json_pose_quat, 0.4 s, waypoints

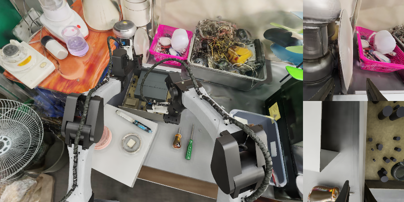R 368 -41 62, -2 21 -98, 99 -13 -5, 20. L 678 132 130, 93 -26 -27, -19 -95 26, 51. Camera 84 9 699, 50 4 -86, 9 -100 1
{"right": {"position": [0.368, -0.041, 0.062], "rotation": [0.085, -0.749, -0.654, -0.060], "gripper": 0.020}, "left": {"position": [0.678, 0.132, 0.130], "rotation": [0.162, 0.797, -0.001, 0.581], "gripper": 0.051}}

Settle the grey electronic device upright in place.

{"right": {"position": [0.366, -0.035, 0.075], "rotation": [0.079, -0.750, -0.651, -0.083], "gripper": 0.003}, "left": {"position": [0.683, 0.137, 0.122], "rotation": [0.172, 0.801, -0.006, 0.573], "gripper": 0.052}}
